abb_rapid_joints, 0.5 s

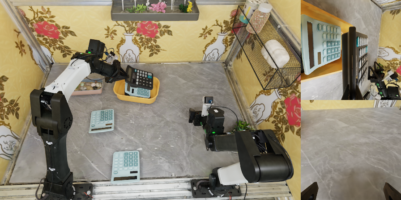R joints 2 84 14 42 0 3, 345 -295 67, 89 2 -46, 0 -100 -5, 93. L joints -14 125 113 -49 42 -33, 476 69 188, 21 -74 -64, 2 -65 76, 7. Camera -108 -15 829, 57 -4 -82, -4 -100 2
T_ROB_R: MoveAbsJ [2.2,83.9,14.1,41.6,0.1,3.0], vmax, fine, tool0;
T_ROB_R: g_MoveTo 92.8;
T_ROB_L: MoveAbsJ [-14.4,124.7,113.2,-48.8,42.0,-32.8], vmax, fine, tool0;
T_ROB_L: g_MoveTo 7.1;

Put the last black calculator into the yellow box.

T_ROB_L: MoveAbsJ [-12.0,131.9,124.2,-56.4,47.2,-27.9], vmax, fine, tool0;
T_ROB_L: g_MoveTo 0.0;
